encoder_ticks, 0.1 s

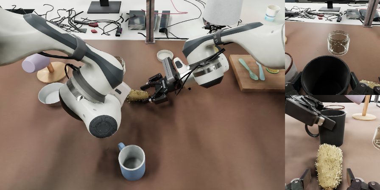R joints 11 63 29 -83 66 141 -132, 557 26 16, -13 88 -45, 99 15 0, 71. L joints -19 34 -30 -122 112 119 -143, 547 164 75, 86 16 -49, 18 -98 -1, 87. Camera -10 -3 676, 65 4 -76, 4 -100 -1
2172,2764,2376,1103,2795,3651,543,71,1832,2436,1702,665,3319,3399,422,87

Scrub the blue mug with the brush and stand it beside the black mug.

2162,2755,2377,1090,2795,3648,540,70,1830,2426,1697,655,3313,3396,420,87
